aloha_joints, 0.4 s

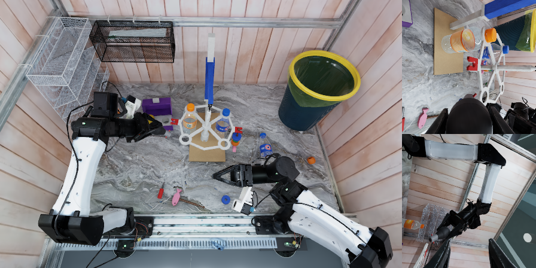R joints 43 43 25 28 -52 -103, 94 -38 307, -8 99 11, -34 -14 93, 41. L joints -3 72 81 -65 42 -28, 275 173 296, 37 -69 -62, 3 -66 75, 44. Camera -130 20 947, 50 -1 -86, -1 -100 1
[-0.061, 1.265, 1.411, -1.142, 0.727, -0.486, 0.48, 0.743, 0.746, 0.430, 0.490, -0.907, -1.794, 0.45]

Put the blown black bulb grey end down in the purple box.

[0.010, 1.459, 1.503, -1.218, 0.587, -0.148, 0.41, 0.716, 0.742, 0.398, 0.477, -0.935, -1.786, 0.46]
